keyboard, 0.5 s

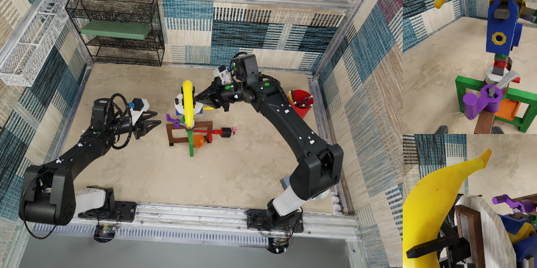R 6 644 499, -86 48 18, 48 88 -6, 2. L -150 754 490, 87 26 41, 43 2 -90, 33. Camera 946, 2 87 49, 100 -2 0

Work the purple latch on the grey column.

R> f4 x1 L> d7 f2 w3 x5
